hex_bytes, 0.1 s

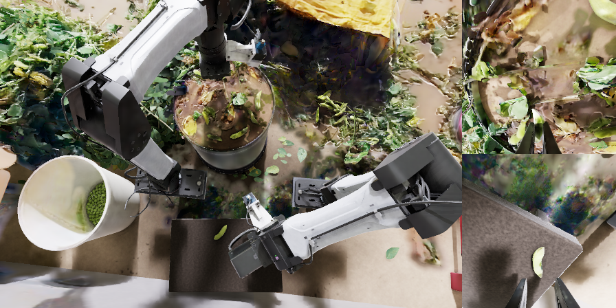R 62 724 -54, -1 100 0, 87 1 49, 29. L -65 571 341, -1 100 0, 9 0 -100, 10. Camera 927, -5 97 23, 100 6 0

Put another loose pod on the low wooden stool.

84D857788809802834AFD7D48947FF7FB7FD7E6EC4
